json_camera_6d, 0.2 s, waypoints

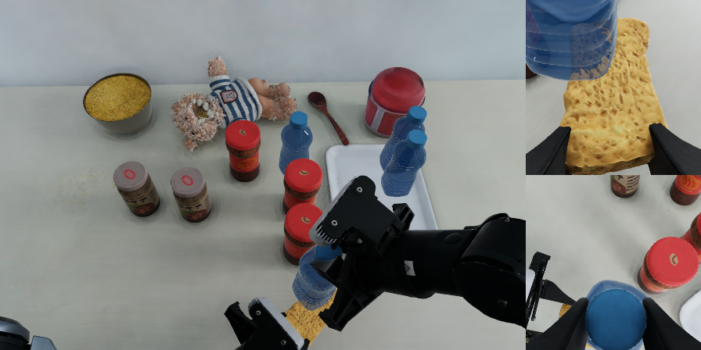R 82 101 481, -48 11 87, 62 -66 43, 33. L 50 238 593, 61 -13 78, 66 63 -41, 44. Camera 702, 0 -55 -84
{"right": {"position": [0.082, 0.101, 0.481], "rotation": [-0.618, -0.746, -0.249, 0.620, -0.657, 0.430], "gripper": 0.033}, "left": {"position": [0.050, 0.238, 0.593], "rotation": [0.437, -0.766, -0.471, 0.659, 0.629, -0.412], "gripper": 0.044}}

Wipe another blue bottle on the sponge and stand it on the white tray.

{"right": {"position": [0.112, 0.135, 0.469], "rotation": [-0.635, -0.738, -0.225, 0.617, -0.661, 0.427], "gripper": 0.000}, "left": {"position": [0.050, 0.238, 0.592], "rotation": [0.440, -0.762, -0.475, 0.654, 0.635, -0.412], "gripper": 0.000}}
